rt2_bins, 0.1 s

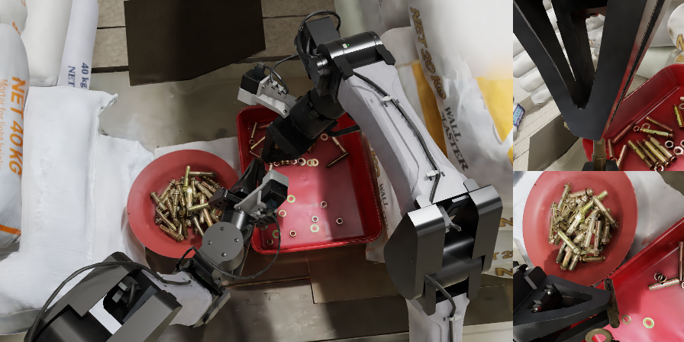R 406 -69 273, -5 55 -84, 72 -56 -41, 15. L 401 -44 231, 93 -37 -1, -33 -80 -51, 9. Camera 52 -21 934, 44 -3 -90, -10 -99 -2

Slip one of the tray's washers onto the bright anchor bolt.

0 128 128 126 128 128 128 227 128 128 128 128 128 128 255
